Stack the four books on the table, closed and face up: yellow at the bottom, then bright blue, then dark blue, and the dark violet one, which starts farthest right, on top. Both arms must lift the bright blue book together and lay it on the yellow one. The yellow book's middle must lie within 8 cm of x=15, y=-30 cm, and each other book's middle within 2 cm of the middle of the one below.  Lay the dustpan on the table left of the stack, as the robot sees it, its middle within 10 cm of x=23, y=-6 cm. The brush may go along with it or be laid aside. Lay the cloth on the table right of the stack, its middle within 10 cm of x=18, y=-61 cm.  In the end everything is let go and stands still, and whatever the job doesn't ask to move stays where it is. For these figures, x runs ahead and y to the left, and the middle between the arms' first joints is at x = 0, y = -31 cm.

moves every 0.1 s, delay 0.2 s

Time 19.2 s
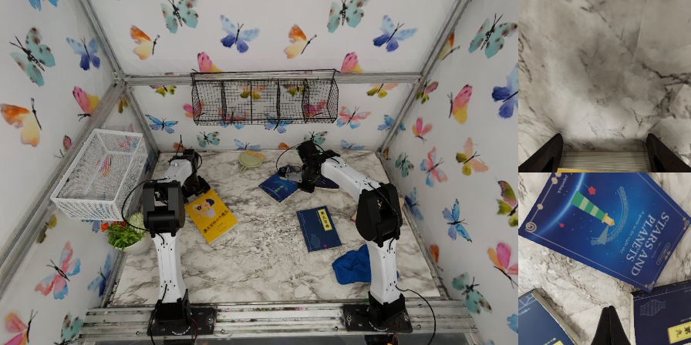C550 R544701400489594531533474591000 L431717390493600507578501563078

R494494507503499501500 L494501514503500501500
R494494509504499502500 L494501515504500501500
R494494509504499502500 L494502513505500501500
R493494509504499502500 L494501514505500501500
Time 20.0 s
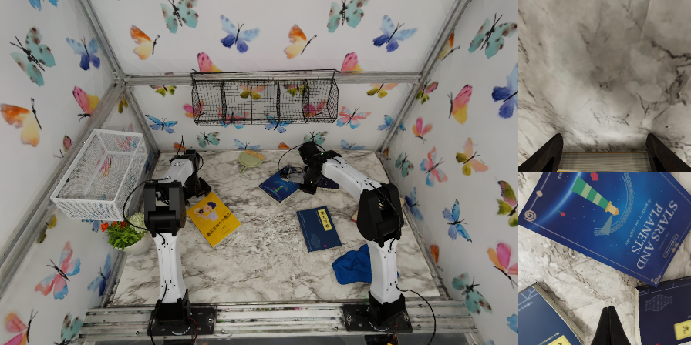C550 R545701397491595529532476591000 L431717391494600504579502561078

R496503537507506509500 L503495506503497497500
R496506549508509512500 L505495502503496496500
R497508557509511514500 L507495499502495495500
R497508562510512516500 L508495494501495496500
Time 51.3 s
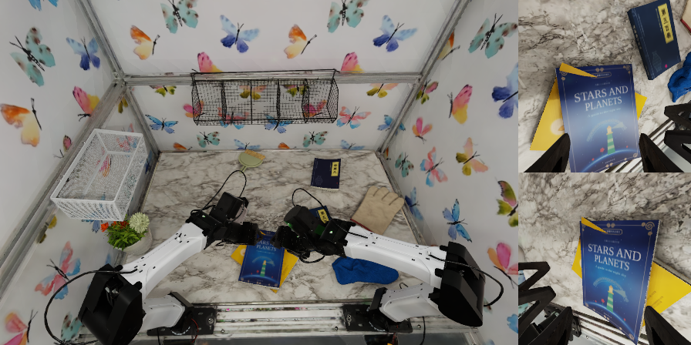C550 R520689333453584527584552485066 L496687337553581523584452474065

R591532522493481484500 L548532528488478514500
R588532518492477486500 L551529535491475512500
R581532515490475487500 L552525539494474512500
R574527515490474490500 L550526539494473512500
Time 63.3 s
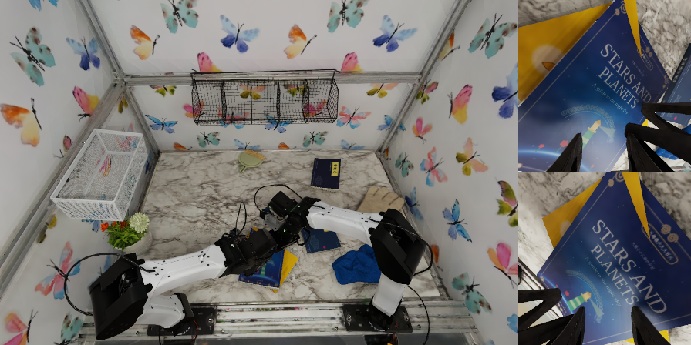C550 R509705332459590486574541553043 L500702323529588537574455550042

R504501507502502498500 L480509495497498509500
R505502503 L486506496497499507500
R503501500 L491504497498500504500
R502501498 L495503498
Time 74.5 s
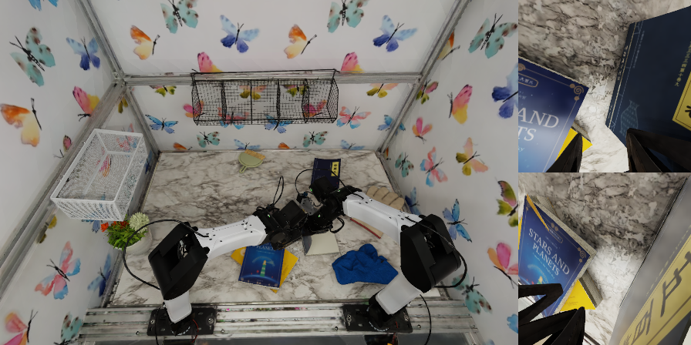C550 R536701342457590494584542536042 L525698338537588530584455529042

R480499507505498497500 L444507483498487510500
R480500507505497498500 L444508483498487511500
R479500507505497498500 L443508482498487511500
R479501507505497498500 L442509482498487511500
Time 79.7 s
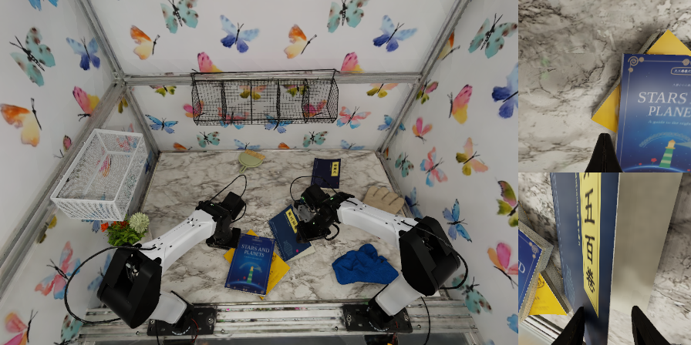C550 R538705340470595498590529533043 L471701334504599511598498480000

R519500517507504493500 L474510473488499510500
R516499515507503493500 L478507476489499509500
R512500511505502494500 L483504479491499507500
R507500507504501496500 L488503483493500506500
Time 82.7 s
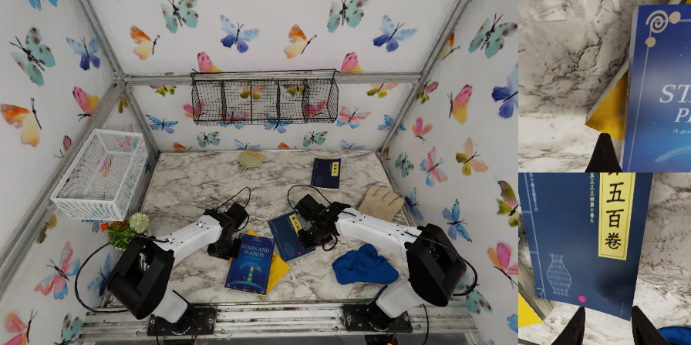C550 R540707333491599510594505535043 L471711327500600502597501477000

R500513474498506495500 L512500500
R505516483498506496500 L513499502
R506517489499505497500 L514498503
R504513495500504498500 L514496505
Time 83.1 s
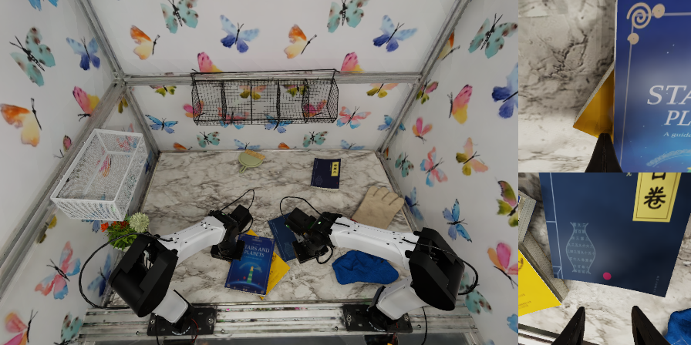C550 R538708325495600508594502533043 L473712326499600501597501477000

R503511496500503498500 L513496505
R502509496 L511496505
R503509496 L509496504
R504509495500501497500 L509496504
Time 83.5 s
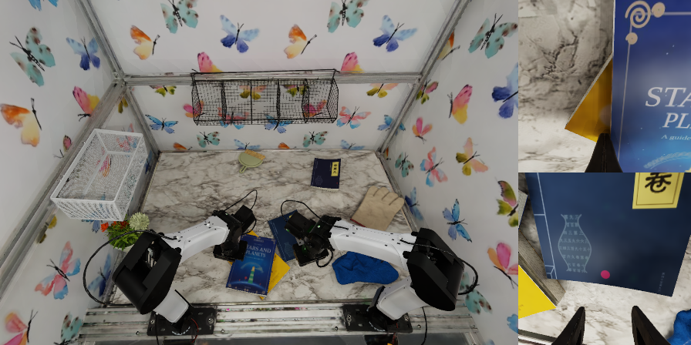C550 R538710325495599509595503531043 L475712326499600501597502478000

R505508495499501497500 L508496504
R505508495499501497500 L508496504
R505508495499501497500 L507497504
R504507495 L504498503
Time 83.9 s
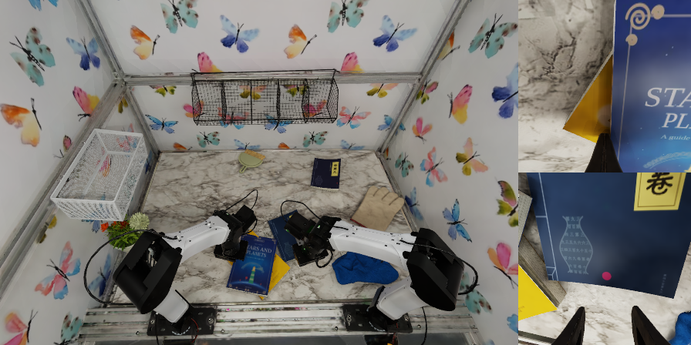C550 R538710325495599509595502530043 L476712327499600501597501478000

R502505497 L502499501
R501503499 L501500501
R501502500
hold
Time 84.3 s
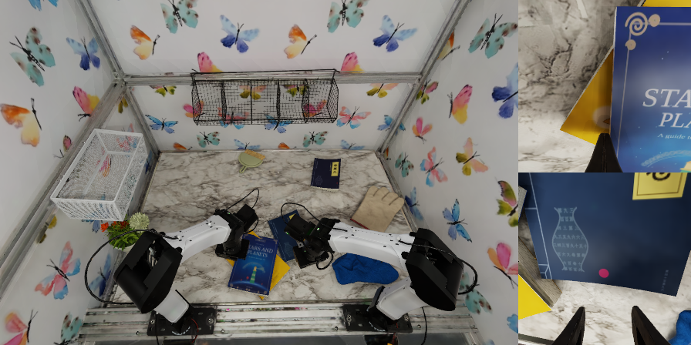C550 R539712324497600509595501530043 L477711327500600502598501478000

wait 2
R499505501502500500500 L498499500
R498510502505499501500 L496497500
R497513502506499502500 L494494501
R495513504506499502500 L492491502
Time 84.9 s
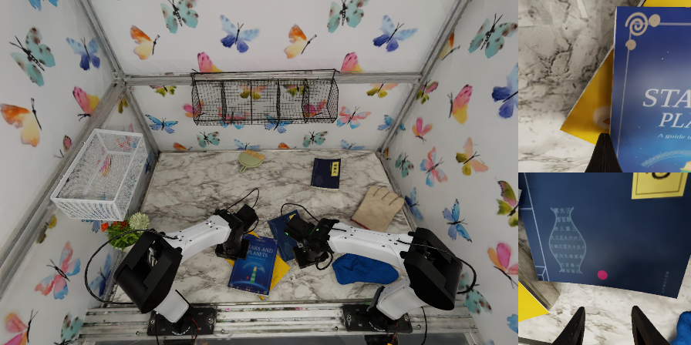C550 R539713323497599510595500530043 L477711327500600502598501478000

R493508508505499503500 L492485502
R492505510504500503500 L490481501
R493502511503500502500 L488477499
R494500511 L487476498
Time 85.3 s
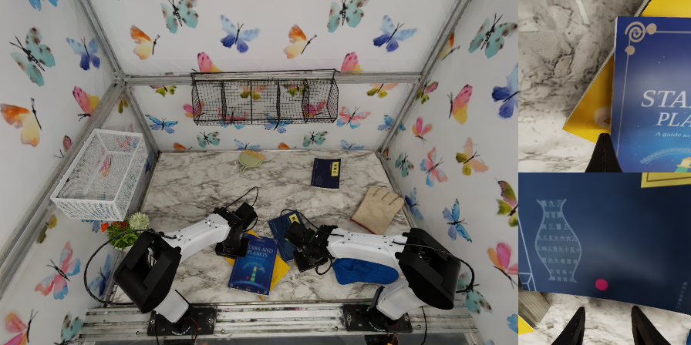C550 R539717324496599513595499531043 L477709328501600502598499478000

R495499512 L486478496
R493496515 L486480496
R491494519502499502500 L486483495
R490493522503499503500 L487484495
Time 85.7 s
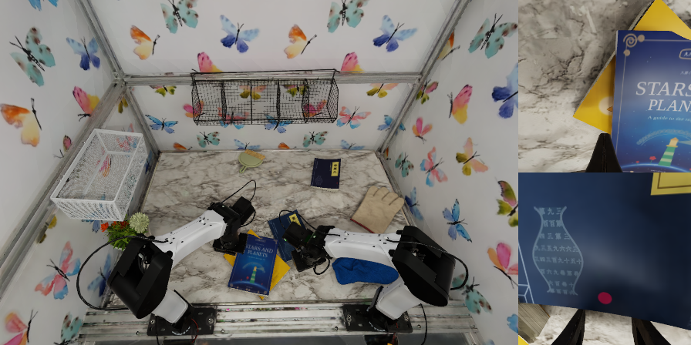C550 R538719325498599513595498531043 L476703329502600503598499478000

R490493522502499502500 L488486495
R489493524503499503500 L489487496
R487492526503499503500 L490489497
R487493527503499503500 L490491497
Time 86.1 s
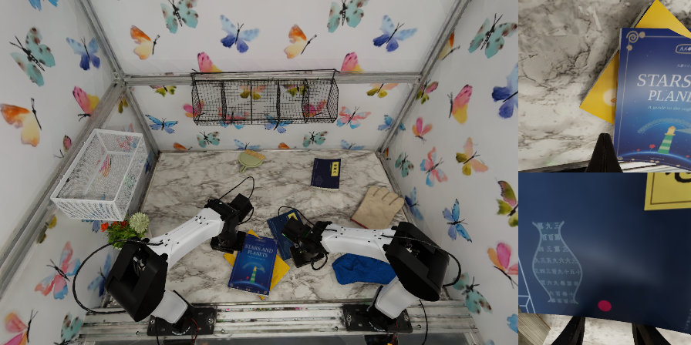C550 R537719329498599513595498530043 L474700329501600502598499478000

R486493529502499503500 L491492497
R486493530502500503500 L491492497
R486493532502500503500 L492492498
R486493531502501502500 L492493498
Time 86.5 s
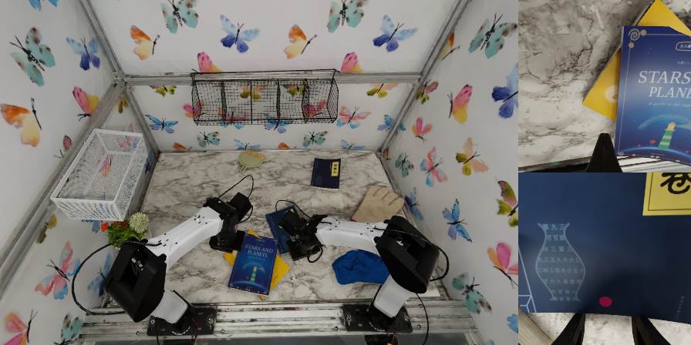C550 R535719335498599513596498529043 L474699329501600502597500478000

R486493533502501502500 L492494498
R486493533502502502500 L492494498
R487493534502503502500 L492494498
R487493534502503502500 L494495498
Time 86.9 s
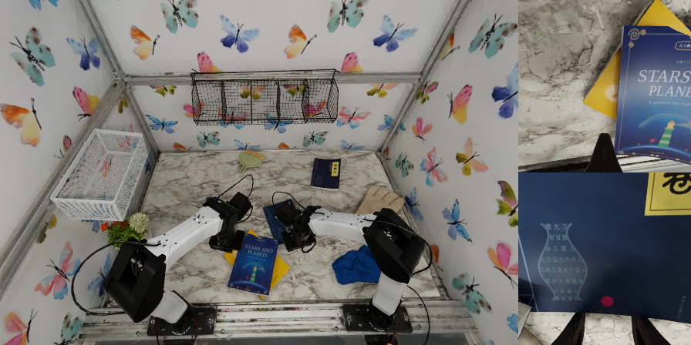C550 R531719344497599514596499526043 L474698329501600502597499478000

R488494533502503502500 L496498498
R489494532501503501500 L498500499
R492494527501503501500
R493494524501503501500
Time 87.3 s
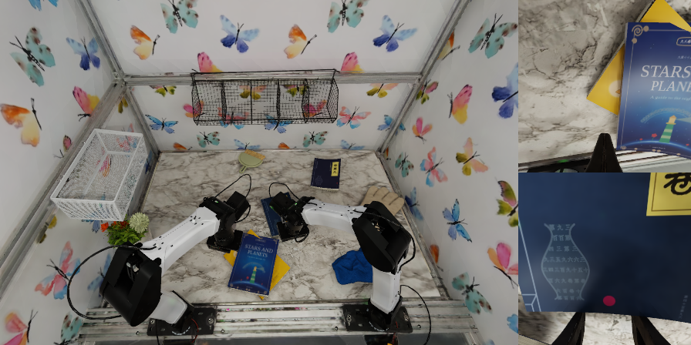C550 R527719352497599514597499523043 L472697328501600502597499477000

R496492516501503501500
R497491511
R499488505
R500485502
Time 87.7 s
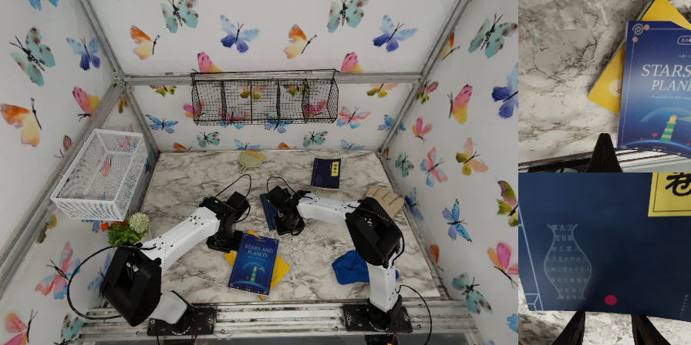C550 R525719356498599514598499521043 L472697328501600502597499477000

R500477502
R500468503
R499461505503501502500
R498457506504501503500
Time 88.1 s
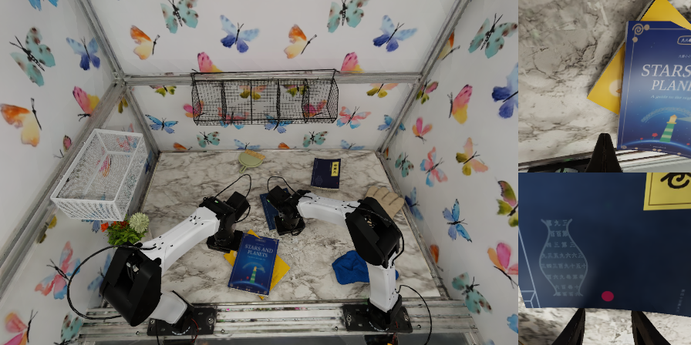C550 R526718355500599512598498520043 L472697328501600502597499477000

R499462505503501503500
R500468503502501502500
R501475502
R501478502
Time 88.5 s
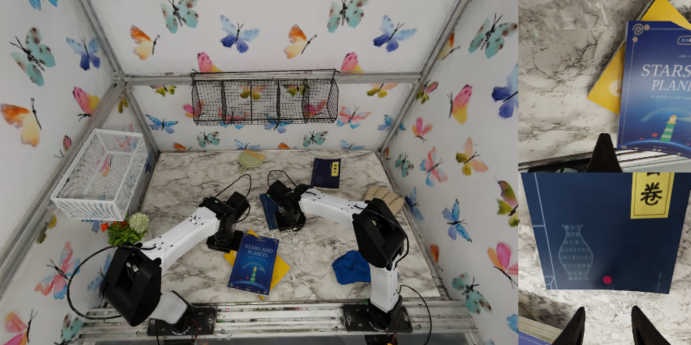C550 R526710356499599514598498520043 L472697328501600502597499477000

R500480503502501503500
R498480505503501503500
R497480506504501504500
R497480506504501504500
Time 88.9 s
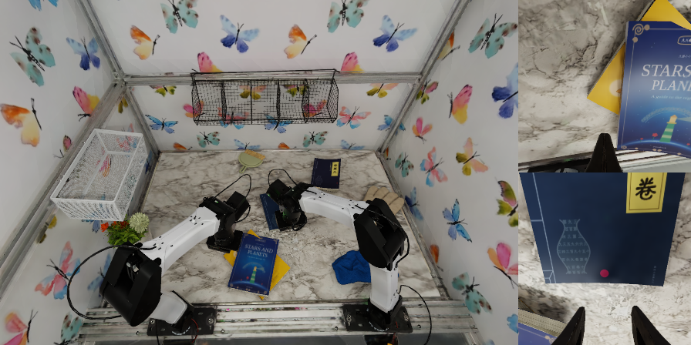C550 R527710355500599512598497520043 L472697328501600502597500477000

R497481506504500504500
R497483506503500503500
R498490504
R500498501
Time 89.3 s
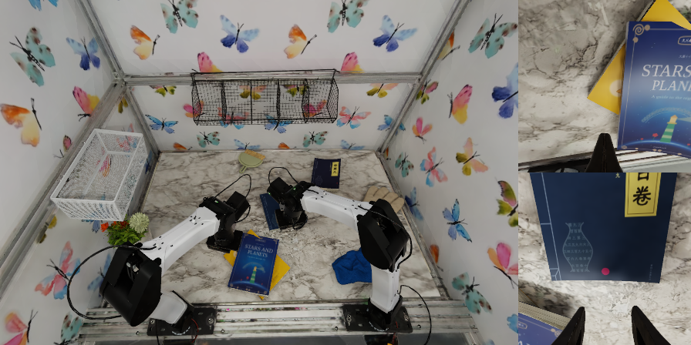C550 R526705356497599515598500519043 L472697328501600502597500477000

R502502498
R501503498
R501503498
R500502499
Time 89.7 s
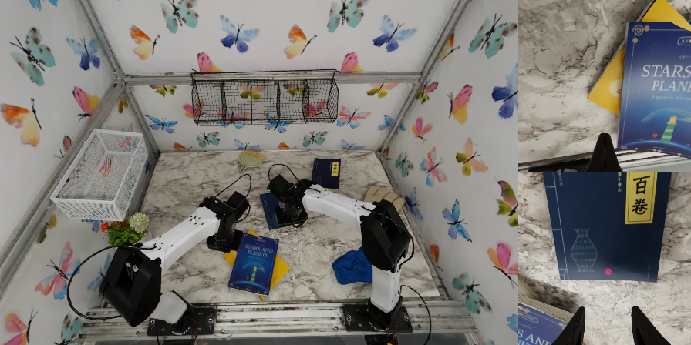C550 R525704357497599516598500519043 L472697328501600502597500477000

R501502499
R501502499
R500502499
R500502499
R500502499
R503501505499500502524 L505501509501497497540
R506500511499500505524 L511501518502495495540
R511498526497499510513 L524500539504490490540
R515495538497499515500 L538499557505485485528
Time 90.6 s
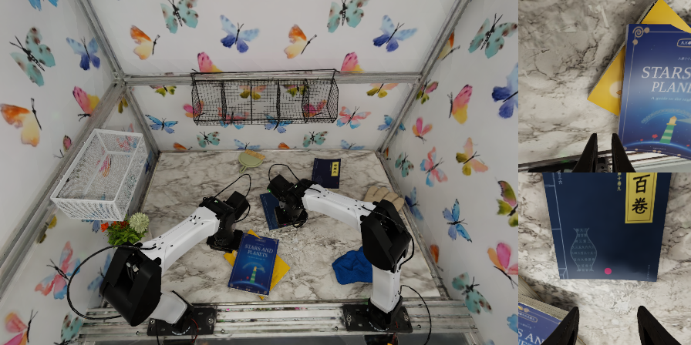C550 R526704357496599515598501519066 L472697330501600503598499479038

R515492548497497520500 L548498571507481481520
R512490554497495523500 L553498577508479479507
R504498549497494522500 L554498577508479477500
R499505540496493520500 L555497577508478477500
